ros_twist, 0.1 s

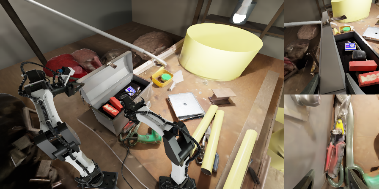R 341 52 142, 44 10 -89, -40 -87 -29, 54. L 397 352 386, 78 -55 -30, -61 -77 -19, 43. Camera -96 -25 846, 68 3 -74, 6 -100 1

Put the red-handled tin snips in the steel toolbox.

right_twist: {linear: {x: 0.037, y: 0.001, z: -0.090}, angular: {x: -0.02, y: -0.01, z: 0.06}}
right_gripper: {position: 0.054}
left_twist: {linear: {x: 0.000, y: 0.000, z: 0.000}, angular: {x: 0.00, y: 0.00, z: 0.00}}
left_gripper: {position: 0.020}
